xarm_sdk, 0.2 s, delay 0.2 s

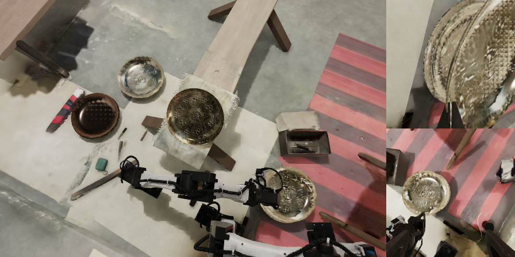R 116 -456 472, 28 -40 -87, -83 -56 0, 94. L 207 -336 127, 25 -45 -86, 35 -78 52, 3. Camera 67 -32 1218, 24 13 -96, 47 -88 0
right.set_servo_cartesian([115.5, -455.7, 471.7, -179.7, -29.4, -56.1])
right.set_gripper_position(850)
left.set_servo_cartesian([207.3, -336.4, 127.0, 148.9, -1.9, 25.4])
left.set_gripper_position(23)

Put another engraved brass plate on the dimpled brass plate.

right.set_servo_cartesian([115.6, -455.7, 471.7, -179.6, -29.4, -56.2])
left.set_servo_cartesian([214.4, -366.8, 143.1, 142.2, -3.2, 24.6])
left.set_gripper_position(0)
